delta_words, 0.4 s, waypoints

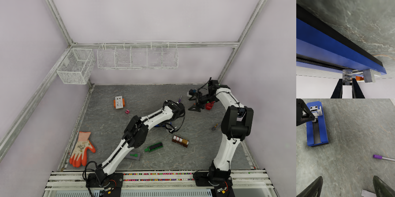R 286 753 556, -68 71 17, 23 -2 97, 83. L 59 823 473, -38 85 37, -71 -1 -71, 15. Camera 881, -1 78 63, 100 1 0

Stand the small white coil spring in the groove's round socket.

R tipaway 0 open 1 L left 3 down 6 away 1 tipaway 2 ccw 1 close 2
